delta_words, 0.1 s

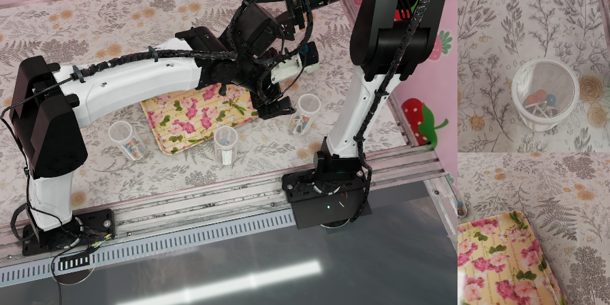R 70 491 517, -93 35 -11, -11 2 99, 95. L 126 543 351, 69 71 11, 16 1 -99, 86. Camera 710, 1 93 36, 100 -1 0

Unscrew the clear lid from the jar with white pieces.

R right 0 tipaway 0 L right 1 down 2 near 7 tipnear 1 cw 2 tipleft 1 close 1
